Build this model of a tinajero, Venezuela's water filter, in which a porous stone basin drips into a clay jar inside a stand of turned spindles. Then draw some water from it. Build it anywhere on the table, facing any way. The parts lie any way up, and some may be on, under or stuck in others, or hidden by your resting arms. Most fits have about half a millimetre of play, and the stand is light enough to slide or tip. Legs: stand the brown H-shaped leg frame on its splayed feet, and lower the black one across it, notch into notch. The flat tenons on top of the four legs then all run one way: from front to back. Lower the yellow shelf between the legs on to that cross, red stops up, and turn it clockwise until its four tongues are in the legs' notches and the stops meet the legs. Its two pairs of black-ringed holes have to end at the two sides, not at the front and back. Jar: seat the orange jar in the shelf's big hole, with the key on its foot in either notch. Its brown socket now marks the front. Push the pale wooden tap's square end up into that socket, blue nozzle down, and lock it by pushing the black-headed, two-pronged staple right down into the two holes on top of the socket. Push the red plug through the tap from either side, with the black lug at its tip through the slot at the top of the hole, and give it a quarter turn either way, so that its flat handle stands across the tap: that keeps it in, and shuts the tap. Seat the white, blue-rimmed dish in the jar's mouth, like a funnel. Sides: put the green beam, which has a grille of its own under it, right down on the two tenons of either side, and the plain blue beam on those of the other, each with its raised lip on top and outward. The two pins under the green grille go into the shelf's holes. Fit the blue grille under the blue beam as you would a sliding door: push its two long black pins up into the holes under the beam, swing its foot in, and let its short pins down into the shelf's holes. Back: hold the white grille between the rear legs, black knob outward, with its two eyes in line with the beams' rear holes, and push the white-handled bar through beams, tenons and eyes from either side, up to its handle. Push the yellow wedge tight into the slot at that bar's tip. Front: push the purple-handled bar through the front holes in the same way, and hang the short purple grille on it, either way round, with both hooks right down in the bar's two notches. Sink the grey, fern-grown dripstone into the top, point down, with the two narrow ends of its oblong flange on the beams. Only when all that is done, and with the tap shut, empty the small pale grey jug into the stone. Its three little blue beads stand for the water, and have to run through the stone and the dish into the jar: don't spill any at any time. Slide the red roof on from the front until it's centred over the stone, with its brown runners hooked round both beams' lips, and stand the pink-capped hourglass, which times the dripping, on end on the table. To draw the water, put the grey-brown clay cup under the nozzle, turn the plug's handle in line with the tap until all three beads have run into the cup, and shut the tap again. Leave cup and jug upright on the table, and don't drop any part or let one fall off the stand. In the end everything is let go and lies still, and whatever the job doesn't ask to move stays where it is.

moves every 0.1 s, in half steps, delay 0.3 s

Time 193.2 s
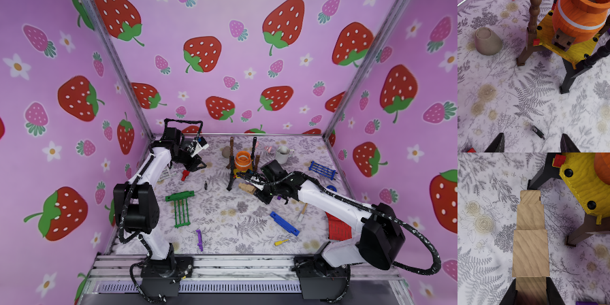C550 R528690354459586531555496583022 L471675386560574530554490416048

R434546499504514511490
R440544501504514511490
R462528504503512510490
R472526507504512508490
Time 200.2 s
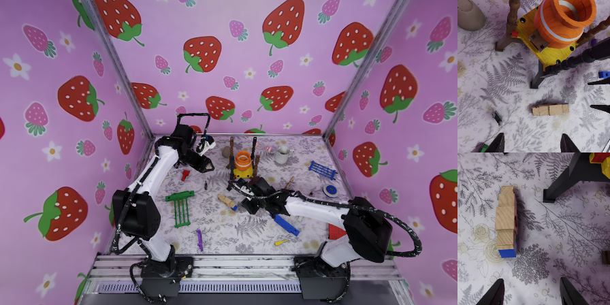C550 R522699351456581539565500576049 L480669374552583520572470437048

R588482485495490496500 L503490455479464512500
R584488480495490496500 L500490456479464512500
R582490473497488498500 L500492453478460513500
R581490470497488500500 L501494451475454517500
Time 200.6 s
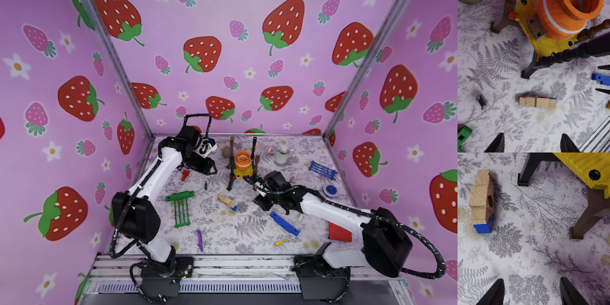C550 R537696353457582539566499575049 L483668369547587517581466452048

R568492468497488500500 L502496450475450517500
R554494468496488502500 L500498450477448518500
R524498471496486502500 L496502452479444519500
R509502474496488502500 L493506455477442521500
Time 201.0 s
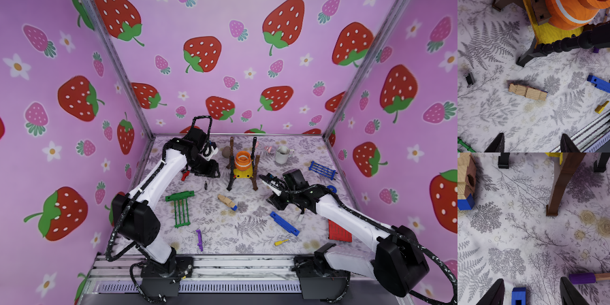C550 R552694352458581540567499574049 L487669362540591513589465471048

R498502479496490502500 L494510458480442520500
R497498483496492502500 L493512462482440521500
R498496486497494500500 L495518466485440524500
R499496487 L495522469485440524500
